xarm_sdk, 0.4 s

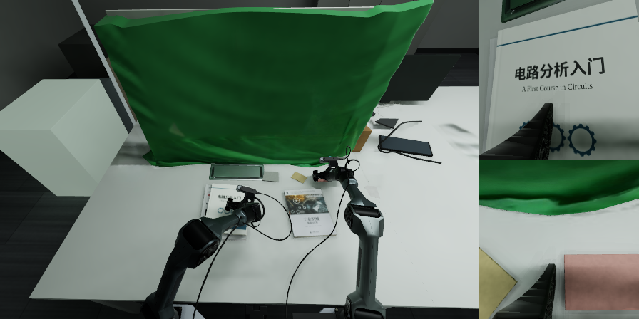R 617 -380 13, 58 1 -82, 2 -100 0, 100. L 418 66 41, 55 25 -79, -7 -94 -34, 93. Camera -71 48 906, 67 2 -74, 1 -100 -1
right.set_servo_cartesian([617.3, -380.3, 12.6, -179.9, -35.4, 0.9])
right.set_gripper_position(850)
left.set_servo_cartesian([418.0, 66.2, 41.2, -156.8, -30.2, -16.3])
left.set_gripper_position(795)

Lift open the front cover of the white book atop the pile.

right.set_servo_cartesian([615.5, -379.9, 7.4, -179.3, -34.9, 0.1])
left.set_servo_cartesian([420.5, 75.6, 45.1, -158.0, -30.8, -15.7])
left.set_gripper_position(789)
